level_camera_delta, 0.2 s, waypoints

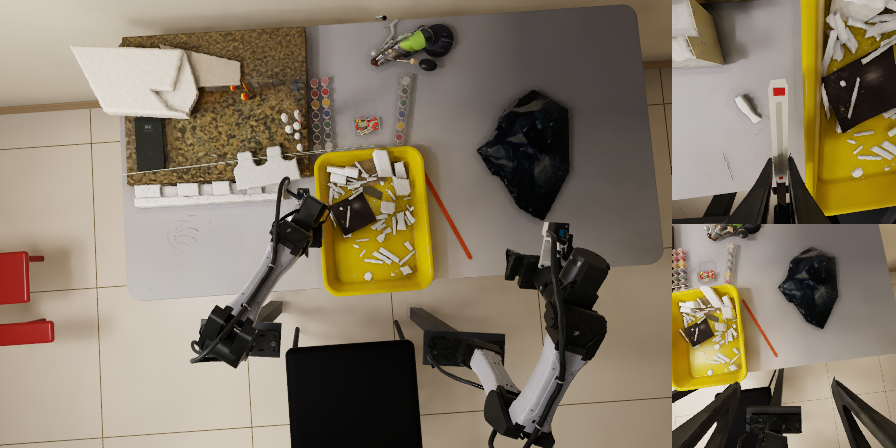R 418 1024 -3, 2 87 50, 100 1 -6, 92. L -80 1265 54, 7 99 9, 100 -7 -2, 14. Camera 1347, 0 100 6, 100 0 0

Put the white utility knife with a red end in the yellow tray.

R500500500 L552465477509516498486
